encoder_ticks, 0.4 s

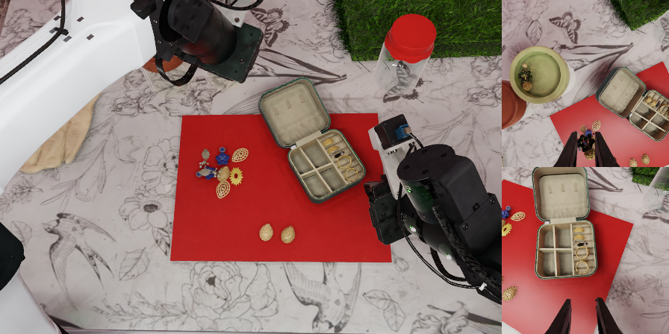R joints 41 62 25 -11 10 14, 234 -133 89, 60 32 -73, 42 -91 -5, 26. L joints -35 107 98 -56 -5 -6, 383 65 186, 39 -17 -90, -44 -90 -2, 17. Camera -1 4 720, 39 6 -92, 2 -100 -6
2511,2757,2336,1923,2158,2210,26,1655,3267,3167,1409,1996,1976,17

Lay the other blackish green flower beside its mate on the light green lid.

2511,2757,2336,1923,2158,2210,26,1750,3497,3516,1213,2090,2172,15
